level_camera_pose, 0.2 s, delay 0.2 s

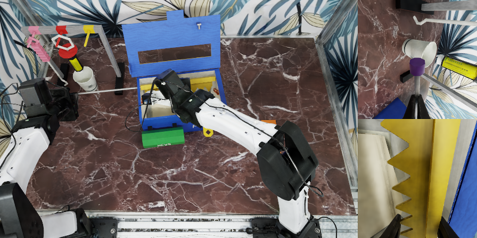R -14 737 428, -8 70 71, -9 -71 69, 49. L -350 721 397, 5 66 75, -7 -75 66, 5. Camera 867, -2 92 40, 100 2 0
R497684357492570571491429569049 L412680349505566575493425566005

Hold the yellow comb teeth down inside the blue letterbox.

R497684357492570571491429569006 L416681350506566575492425566000
